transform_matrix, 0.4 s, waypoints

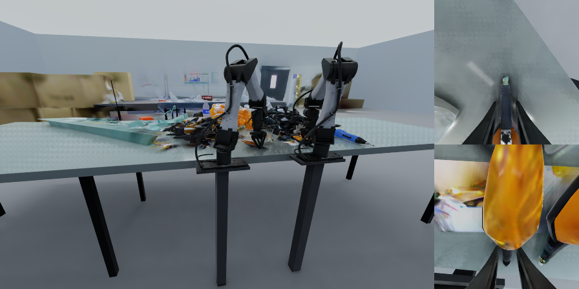R 182 -311 15, -1 -1 -100, 24 -97 1, 27. L 187 -17 17, -14 -14 -98, -72 69 1, 28. Camera -623 362 316, 93 -16 -32, -17 -99 0
right matrix: 0.971 0.241 -0.009 0.182 0.240 -0.971 -0.011 -0.311 -0.011 0.009 -1.000 0.015; gripper: 0.027
left matrix: -0.675 -0.723 -0.145 0.187 -0.710 0.691 -0.138 -0.017 0.200 0.010 -0.980 0.017; gripper: 0.028

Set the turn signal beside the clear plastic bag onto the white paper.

right matrix: 0.971 0.240 0.016 0.189 0.240 -0.971 -0.007 -0.314 0.014 0.011 -1.000 0.026; gripper: 0.052
left matrix: -0.687 -0.714 -0.136 0.192 -0.699 0.700 -0.147 -0.022 0.200 -0.006 -0.980 0.027; gripper: 0.052
